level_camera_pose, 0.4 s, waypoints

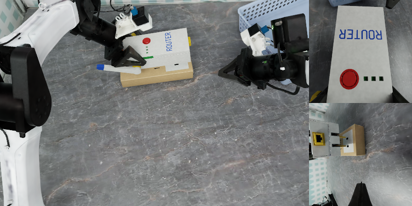R 119 629 416, -72 61 33, 65 76 1, 0. L -95 612 488, 70 71 3, 5 -1 -100, 73. Camera 713, -8 88 47, 100 9 0
R530657354428561533565576501000 L476653372570571503505499400073

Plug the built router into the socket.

L476652372568573504507498400032
